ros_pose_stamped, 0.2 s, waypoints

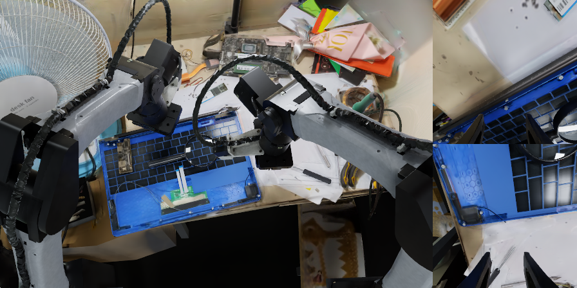R 285 -95 66, -1 6 -100, 100 3 -1, 38. L 382 128 31, 9 -4 -100, -40 -92 1, 48. Camera 29 17 810, 36 -1 -93, -4 -100 0
right_pose: {position: {x: 0.2849, y: -0.0949, z: 0.0665}, orientation: {x: -0.695, y: -0.719, z: -0.018, w: 0.024}}
right_gripper: {position: 0.0377}
left_pose: {position: {x: 0.3822, y: 0.1278, z: 0.0313}, orientation: {x: 0.978, y: -0.202, z: 0.047, w: 0.013}}
left_gripper: {position: 0.0477}

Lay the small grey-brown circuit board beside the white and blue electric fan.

right_pose: {position: {x: 0.2847, y: -0.0951, z: 0.0662}, orientation: {x: -0.698, y: -0.715, z: -0.020, w: 0.023}}
right_gripper: {position: 0.0384}
left_pose: {position: {x: 0.3626, y: 0.1538, z: 0.0399}, orientation: {x: 0.993, y: -0.109, z: 0.037, w: 0.016}}
left_gripper: {position: 0.0481}
